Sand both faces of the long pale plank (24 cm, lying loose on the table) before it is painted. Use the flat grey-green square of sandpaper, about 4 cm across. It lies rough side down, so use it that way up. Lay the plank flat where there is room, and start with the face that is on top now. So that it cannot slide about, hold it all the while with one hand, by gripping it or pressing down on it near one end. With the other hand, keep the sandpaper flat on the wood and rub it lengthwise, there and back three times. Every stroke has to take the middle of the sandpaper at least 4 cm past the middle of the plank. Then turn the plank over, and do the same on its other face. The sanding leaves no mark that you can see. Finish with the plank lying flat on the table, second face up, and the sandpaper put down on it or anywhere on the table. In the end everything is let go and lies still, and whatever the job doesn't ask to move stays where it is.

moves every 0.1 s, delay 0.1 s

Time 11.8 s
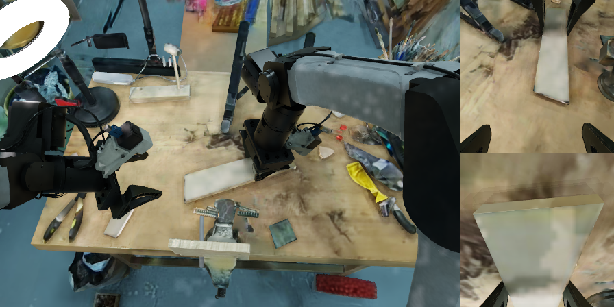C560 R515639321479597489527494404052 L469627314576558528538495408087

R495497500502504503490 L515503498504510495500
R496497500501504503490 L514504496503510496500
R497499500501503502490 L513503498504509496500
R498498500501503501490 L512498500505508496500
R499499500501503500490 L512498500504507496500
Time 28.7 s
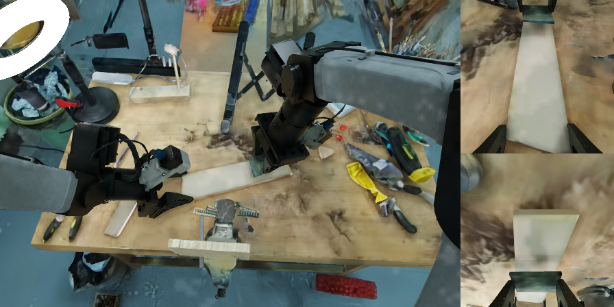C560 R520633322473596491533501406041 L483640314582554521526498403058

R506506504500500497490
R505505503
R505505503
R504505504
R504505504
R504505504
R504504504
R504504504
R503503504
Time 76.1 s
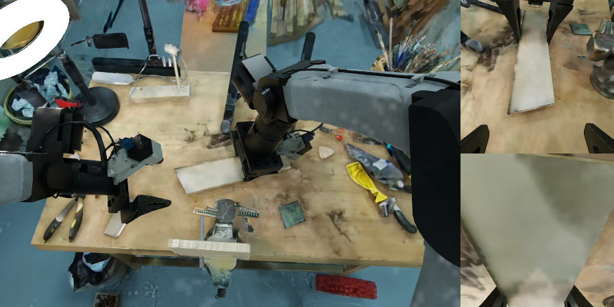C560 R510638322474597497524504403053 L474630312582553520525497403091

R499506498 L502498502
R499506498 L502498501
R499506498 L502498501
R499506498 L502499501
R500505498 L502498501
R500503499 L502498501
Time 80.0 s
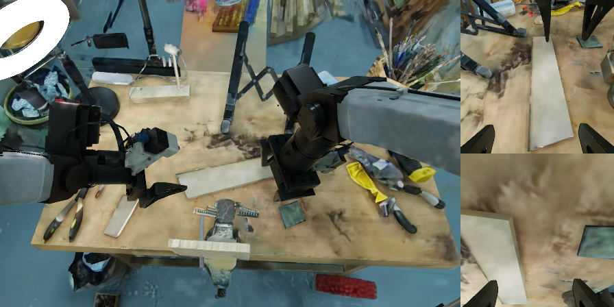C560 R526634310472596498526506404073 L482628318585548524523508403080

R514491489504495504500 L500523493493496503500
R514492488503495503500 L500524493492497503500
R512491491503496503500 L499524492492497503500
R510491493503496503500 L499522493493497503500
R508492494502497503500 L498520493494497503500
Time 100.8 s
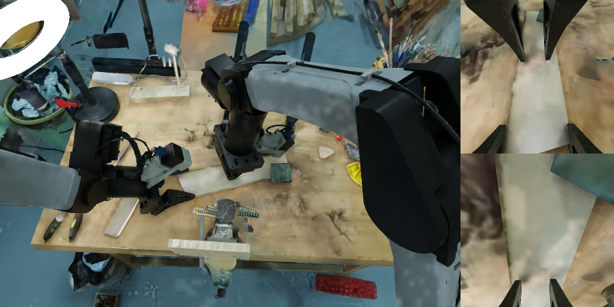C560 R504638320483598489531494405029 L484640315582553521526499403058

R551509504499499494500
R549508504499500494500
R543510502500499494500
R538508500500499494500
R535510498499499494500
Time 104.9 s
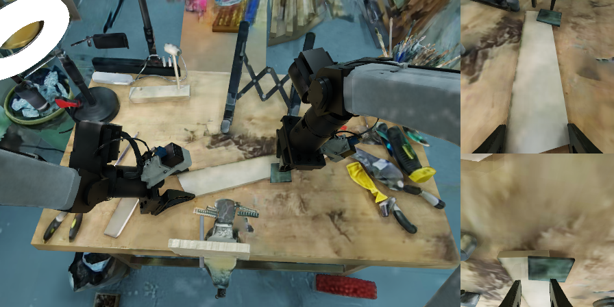C560 R530635323473596501506503400029 L484640315582553521526499403058

R499492496501502505500
R499493496501501504500
R499493496501501504500
R500493496502500504500
R500493496502500504500
R500493496502500504500
R499493496502500504500
R499493496502500504500
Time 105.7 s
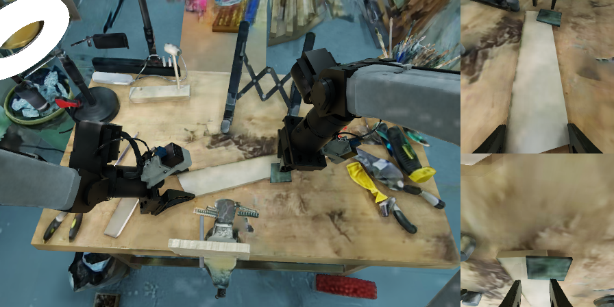C560 R530635323472596502505503400029 L484640315582553521526499403058

R499494498501500503500
R500496498
R500497498
R500497498
R499497498
R499497498
R499497498
R500497498
R499497498
R500497498
R500497498
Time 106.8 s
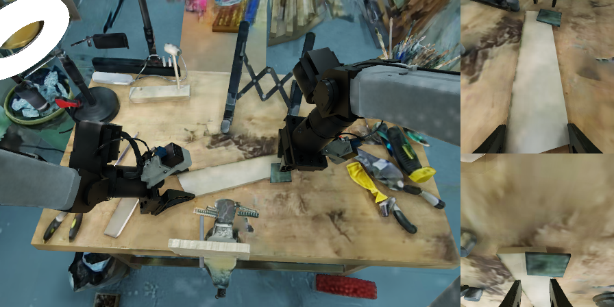C560 R530634323471596502505504400029 L484640315582553521526499403058

R500497498
R500497498
R500497498
R500498499
hold
hold
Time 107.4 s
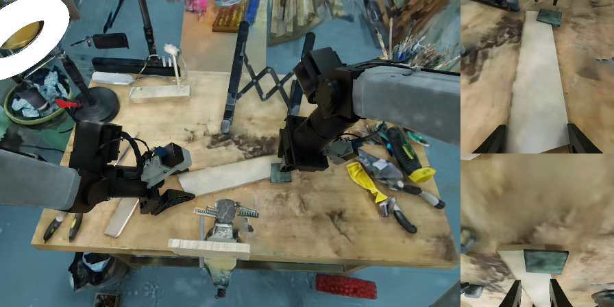C560 R530633322470595503505504400029 L484640315582553521526499403058

hold
R500503499499500500539
R501506498498500500539
R501506498498500500519
R501508497
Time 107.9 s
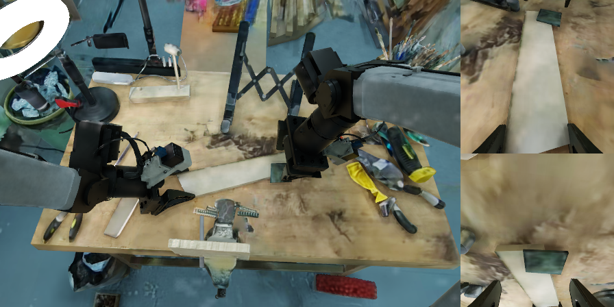C560 R530634322469595502505504400067 L484640315582553521526499403058

R501511497497500499500
R501510497497500499500
R501512497496500498500
R501514496495500498500
R501515496495500498500
R501517495494500498500
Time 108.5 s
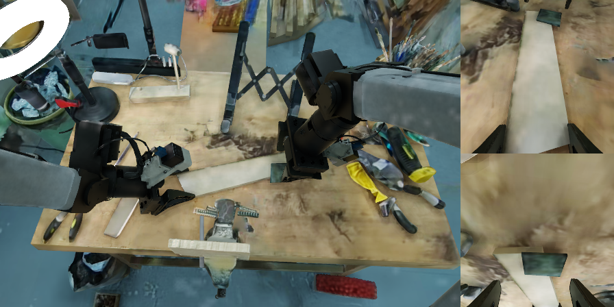C560 R530635322469595502505503400067 L484640315582553521526499403058

R501518495494500498500
R501517495494500498500
R501517495494500498500
R502518495494499498500
R501517495494499498500
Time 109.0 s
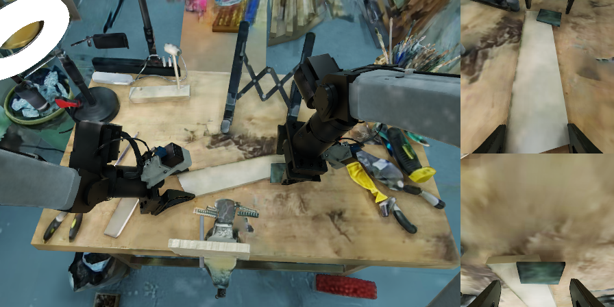C560 R530637321470595499505500400067 L484640315582553521526499403058

R501517495494500498500
R502517495494500498500
R501515495495500498500
R502517494494500498500
R502520493493500497500
R502520493493499497500
R500500500500500500500
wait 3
R500501499499500500461
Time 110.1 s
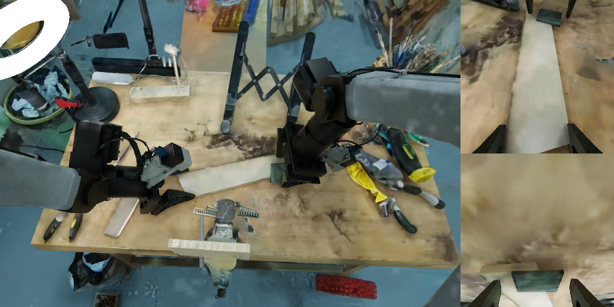C560 R530638321470595497505499400067 L484640315582553521526499403058

R500501499500500500461
R500501499500500500481
hold
hold
hold
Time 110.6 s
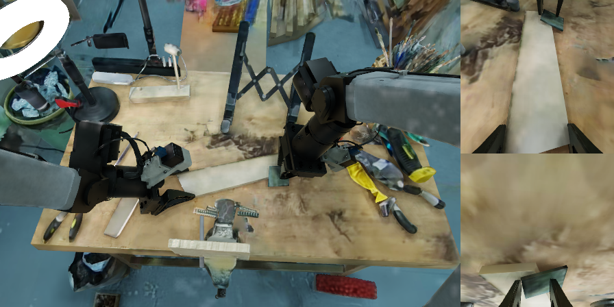C560 R530639321470595498505499400029 L484640315582553521526499403058

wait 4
R501501497
R502501494
R503500490
R503500489
R502500492
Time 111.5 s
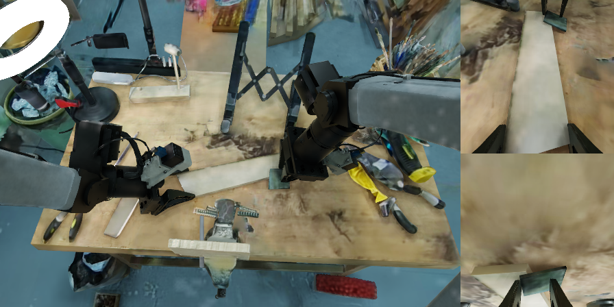C560 R531639318470595497505499400029 L484640315582553521526499403058

R501500494
R501500494
R501500492
R501499492
R501498494
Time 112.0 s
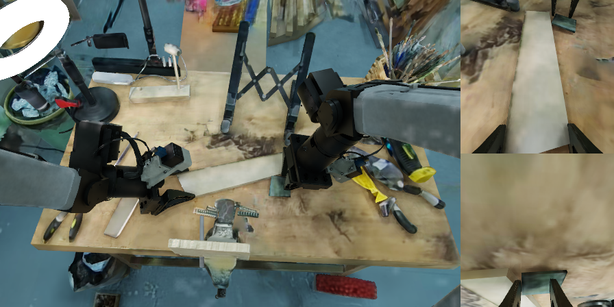C560 R532639314470595496505497400029 L484640315582553521525499403058

R500497498
R499497500
R498498502
R498498502
R498498502
R498498502
R498498502
R498498502
R499498502
R499499502
R499499502
R499499502
R499499502
R499499502
R499499502
R499499502
R499499502
R500499502
R500499502
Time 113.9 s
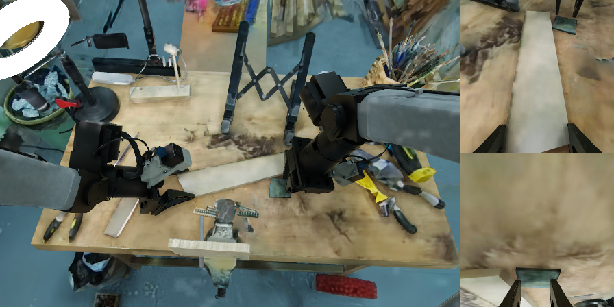C560 R532639313470595497504498400029 L484640315582553521525499403058

R499499502
R499499501
R499499502
R500499502
R500499502
R499499501
R498495502 L496500498
R496492502502501501500 L491500497
R494490503504502501500 L485500495500499499490
R493490503505503501500 L481500494
R494494501503502501500 L483500495
R498500497 L485500496
R500503496499501499500 L486500496
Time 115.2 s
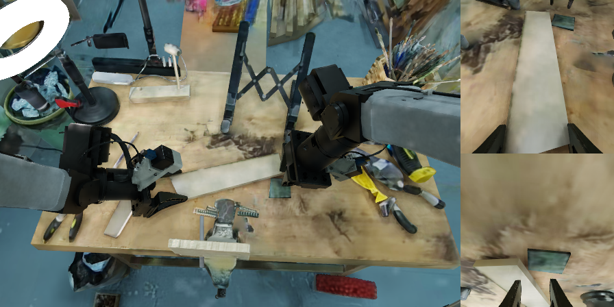C560 R530635315468595503501504400029 L480640314583551521525499403058

R499503496 L485500496501498501490
R499502495500501499500 L486500497
R500502495 L486500497
R501502495 L486500498
R501503496 L488500499
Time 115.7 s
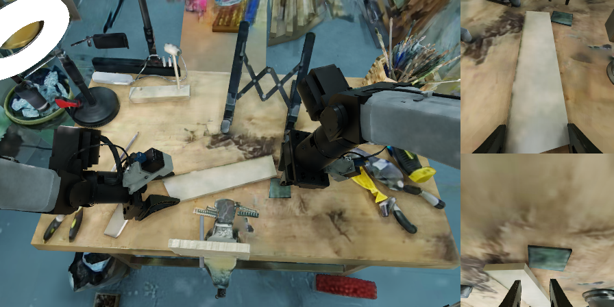C560 R529634315467594505500505400029 L476640312583551521526499403058

R501503495 L490500499
R502503495 L491500500
R502503496 L492500500
R502503496 L493500500
R502504496 L494500501
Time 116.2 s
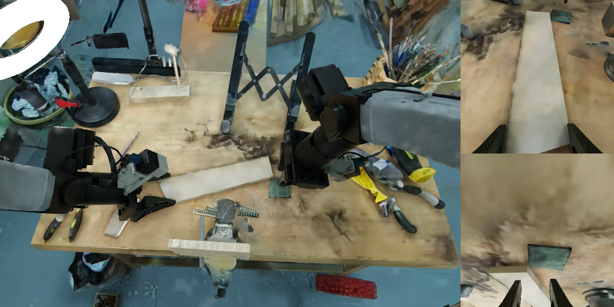C560 R529634315467594505500505400029 L475640312583551521526499403058

R502503496 L494500500
R502503496 L494500500
R502503496 L494500500
R502503496 L494500500
R502503496 L494500500
R502503496 L494500500
R502503497 L496500501
R502502498 L497501501
L498501501
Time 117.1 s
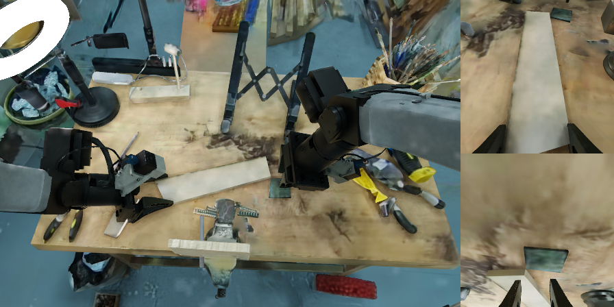C560 R529635314468595504500504400029 L474640312583552522526499404058

L498500501
L498501501
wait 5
R500502499500500500535
R500505498499501500535
R500506498498501500517
R500507498
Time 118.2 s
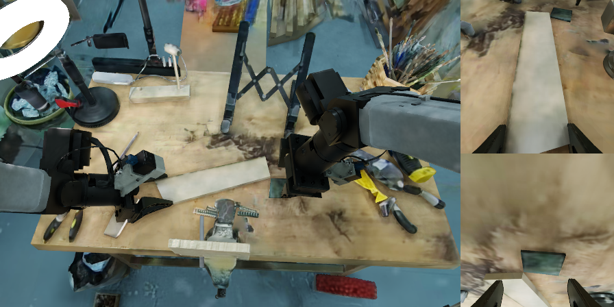C560 R530636314469595504500504400063 L473640312583552522526499404058

R501509497497501500500
R501510496496501499500
R501511496496501499500
R501514496495501499500
R501514496495501499500
R501516495494501499500
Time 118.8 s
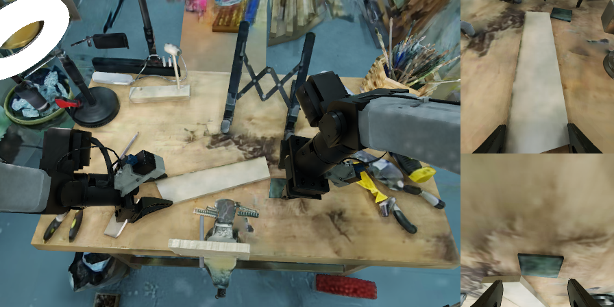C560 R530637313469595503499503400063 L473640312583552522527499404058

R501517495494501498500
R501516495494501498500
R501516495494500498500
R502516495494500498500
R501515495495500499500
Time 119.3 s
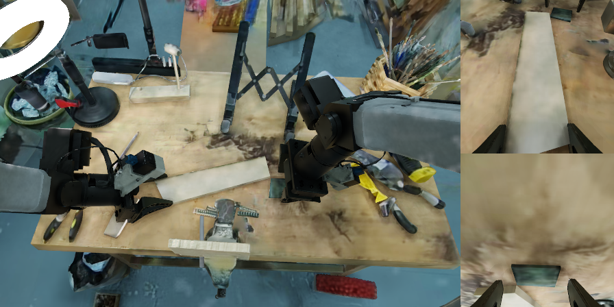C560 R530640312470595500499499400063 L473640312583552522527499404058

R501515495495500499500
R502515495494500498500
R502515495494500498500
R500500500500500500500
hold
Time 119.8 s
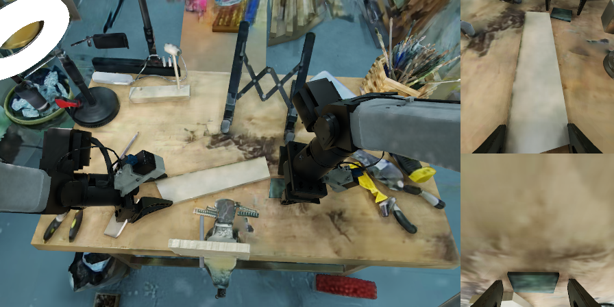C560 R530641312470596499499498400063 L473640312583552522527499404058

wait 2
R500501499500500500465
R500501500500500500465
R500501500500500500483
R500501499499500500488
R500501499499500500488
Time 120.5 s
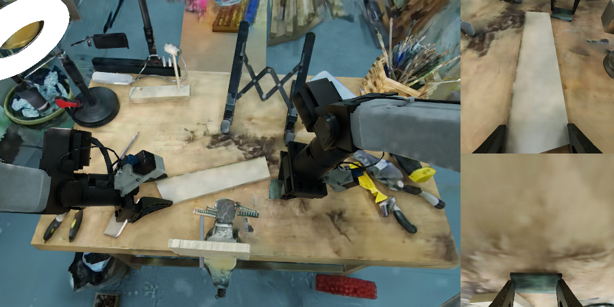C560 R530641312470596499499499400041 L473640312583552522527499404058

R500501500499500500488
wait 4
R501493499
R503486498
R496478504502493500490
R488472512504485500490
R474477524507481501490
R466487527507481501490
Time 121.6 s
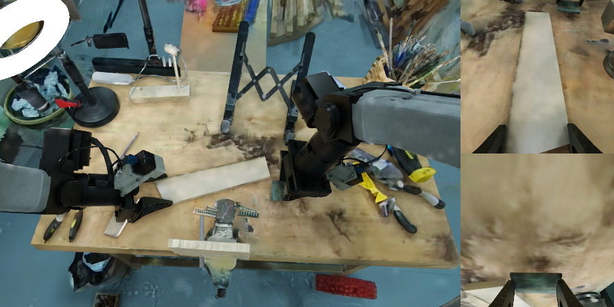C560 R528634312472596496508498400041 L473640312583552522527499404058

R467499522503484500490
R480505513500490498490
R484504513501490499490
R484502513502489499490
R483502513502488499490
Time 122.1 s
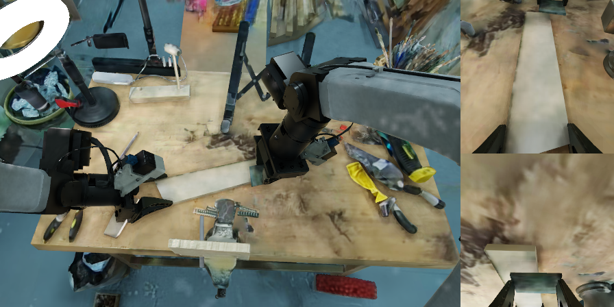C560 R518633318472596494524501403041 L473640312583552522527499404058

R485503511501489499490
R488503510501491499490
R490503509501492499490
R490503508501493499490
R490503509501493499490
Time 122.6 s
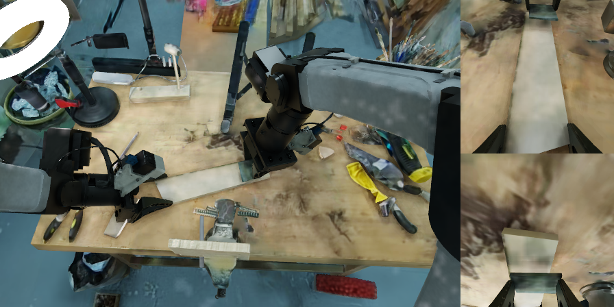C560 R513633320474596492534501406041 L473640312583552522527499404058

R490503509501493499490
R492504508501493499490
R494504506501495499490
R496503505500497499490
R497503504
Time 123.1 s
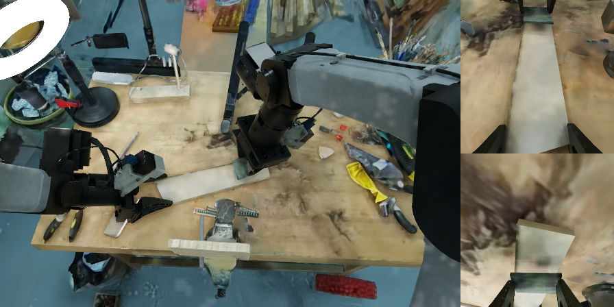C560 R512634321475596491539502408041 L473640312583552522527499404058

R498503505
R498504504
R498503504
R498504504
R498504504
R498504504
R498504504
R498504504
R498503503
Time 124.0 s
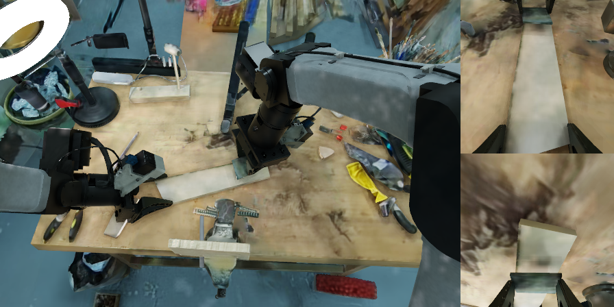C560 R511634322475596491540501408041 L473640312583552522527499404058

R499501502
hold
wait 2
R501506499498500499490
R503515497497500498490
R504520495496500498490
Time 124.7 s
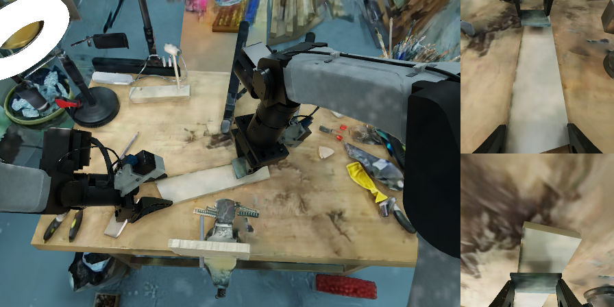C560 R511636322476597489540500408041 L473640312583552522527499404058

R505521494495500497490
R505518493496500498490
R505515494497500498490
R492516491497500498490
R478515489497500498490
R465515485497500498490
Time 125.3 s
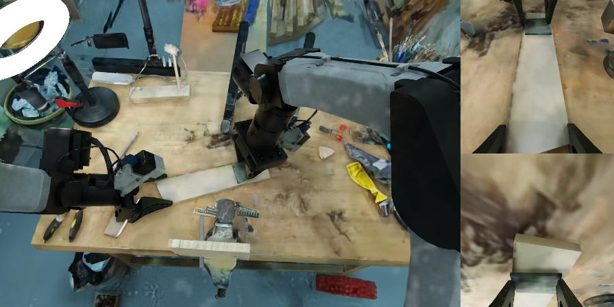C560 R510638321478597488541498409041 L473640312583552522527499404058

R456513482497501497490
R450512480497502497490
R455511480496503497490
R461513482496505498490
R461512483496505499490
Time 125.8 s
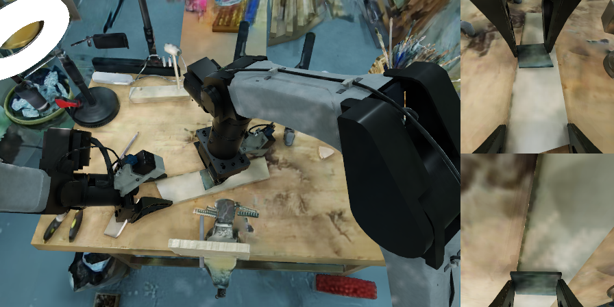C560 R492639317480597488545499411041 L473640312583552522527498404058

R458511480495505499490
R456511478496506499490
R476513481496505498490
R492515489495505498490
R513513494496504496490
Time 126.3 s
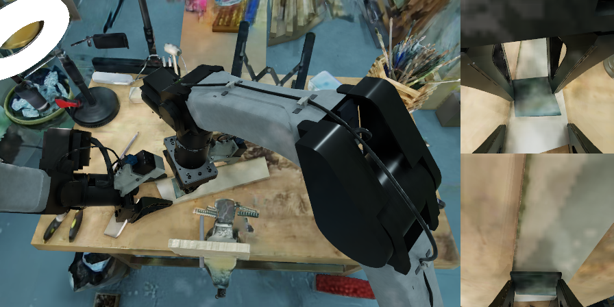C560 R480639313480597489543499410041 L473640312583552522527498404058

R529510496497503495490
R529511495497502495490
R540510499497502494490
R549509505498502495490
R559509509498503495490
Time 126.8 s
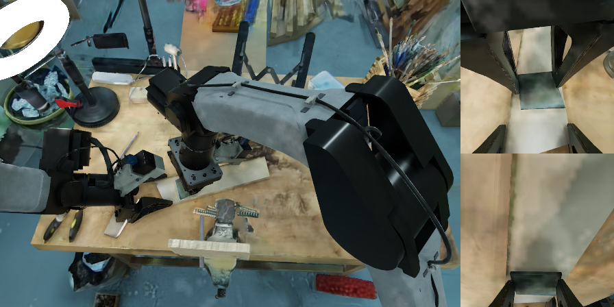C560 R486638313480597488543498410041 L473640312583552522527498404058

R551508508498503495490
R550509508499502494490
R552511507500501495490
R559510509500501495490
R552509507500502494490
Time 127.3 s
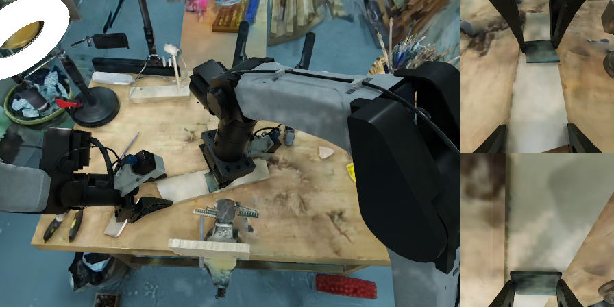C560 R503638318480597487541497409041 L473640312583552522527498404058

R546507507500501494490
R543506505500500494490
R538506504500501494490
R533506501499502494490
R510509495498502496490
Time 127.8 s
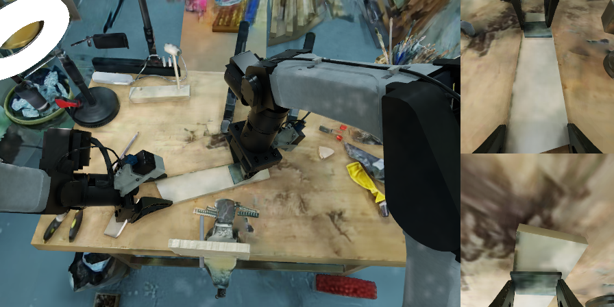C560 R510639321480597488542498409041 L473640312583552522527498404058

R491511493497502499490
R490510493497502499490
R479510490497502498490
R468510485496502498490
R459509482497502498490
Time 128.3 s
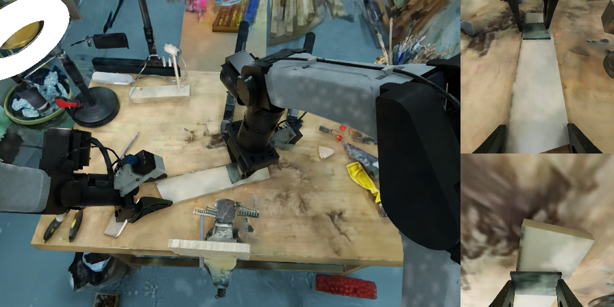C560 R503639320481598489543498410041 L473640312583552522527498404058

R469510484497503499490
R471510485497504499490
R467510485496504499490
R459510482496503499490
R467508484496503499490
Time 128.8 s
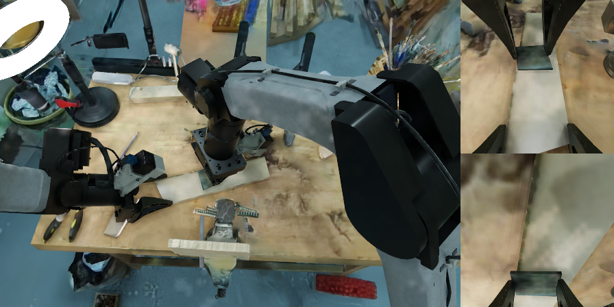C560 R490639317482598490543499410041 L473640312583552522527498404058

R473509485496504499490
R476509486496505499490
R482511488496504499490
R489511488496503499490
R511507494497503497490
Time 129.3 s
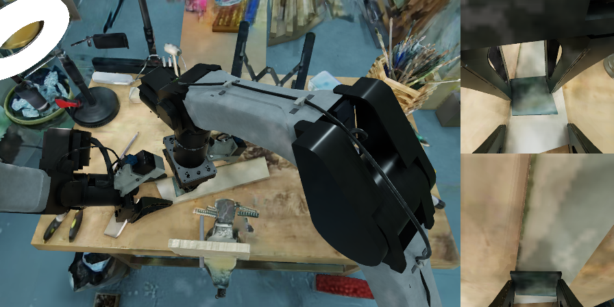C560 R480639314482598490542499409041 L473640312583552522527498404058

R527504496498502495490
R527505495498502495490
R538505498497502495490
R548504504498502495490
R557505508498502496490
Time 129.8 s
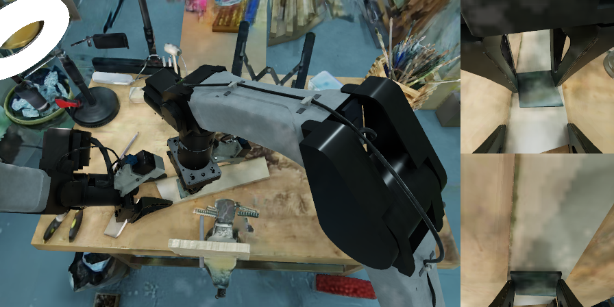C560 R486638313484598489542497409041 L473640312583552522527498404058

R549505508499502496490
R547505508500501496490
R548504508500501497490
R555502510500501496490
R547504509500501496490
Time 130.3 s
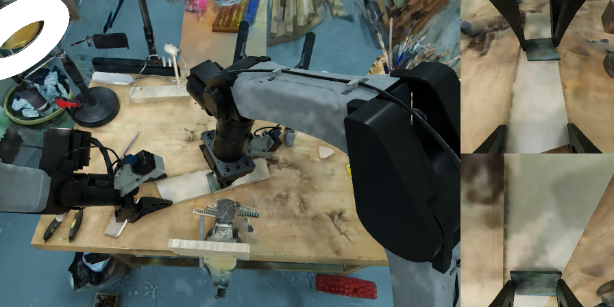C560 R502638317484598488541495409041 L473640312583552522527498404058

R542504507501500497490
R540504504501500497490
R535504502500501497490
R527503502500501497490
R504506498499501499490
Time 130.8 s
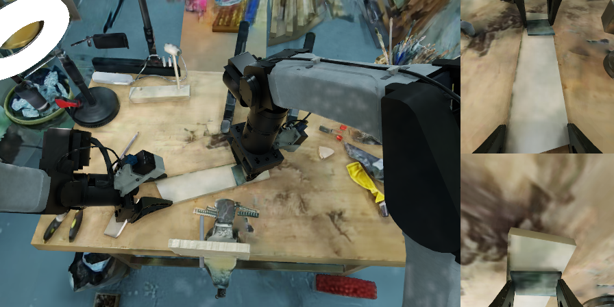C560 R512638321484598488542496409041 L473640312583552522527498404058

R486508496498501500490
R487508496
R476509493
R467510487498502500490
R458512484498503500490
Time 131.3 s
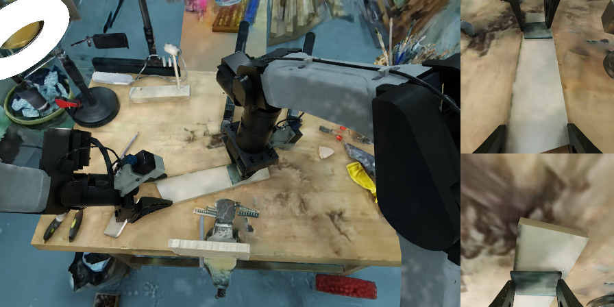C560 R506638320485598489543496410041 L473640312583552522527498404058

R467512485497503500490
R468512485497504500490
R466514484496504499490
R459516482496503499490
R469517483496503499490
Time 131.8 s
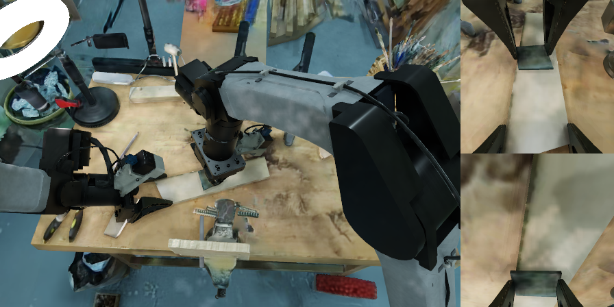C560 R490639317484598491543499410041 L473640312583552522527498404058

R474514483496504499490
R475512483495504499490
R479512485495503499490
R486512487495503499490
R510509492496503497490
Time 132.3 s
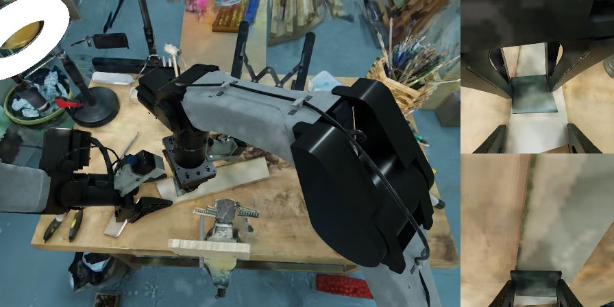C560 R480639314484598492543499410041 L473640312583552522527498404058

R528508495498503495490
R528508495498502495490
R539508498497502494490
R548507505497502495490
R558507509498503495490
